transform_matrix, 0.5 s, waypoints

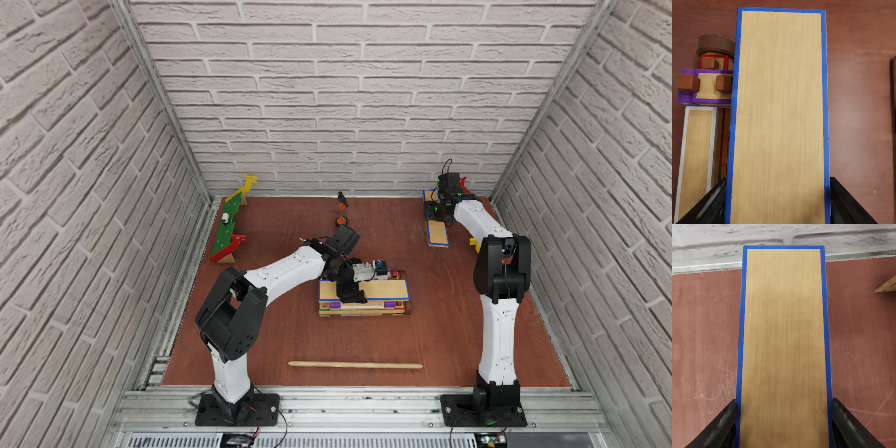R 591 -292 88, 56 -7 -83, -10 -99 1, 63. L 284 -13 112, 1 -55 -84, -100 -2 0, 63. Camera -118 65 903, 63 0 -78, 0 -100 0
right matrix: 0.825 -0.102 0.556 0.591 -0.077 -0.995 -0.069 -0.292 0.560 0.015 -0.828 0.088; gripper: 0.063
left matrix: 0.014 -1.000 0.008 0.284 -0.838 -0.016 -0.545 -0.013 0.545 0.001 -0.838 0.112; gripper: 0.063

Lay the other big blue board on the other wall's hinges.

right gripper: 0.023
left matrix: 0.014 -1.000 0.013 0.284 -0.838 -0.019 -0.545 -0.012 0.545 -0.003 -0.838 0.109; gripper: 0.022
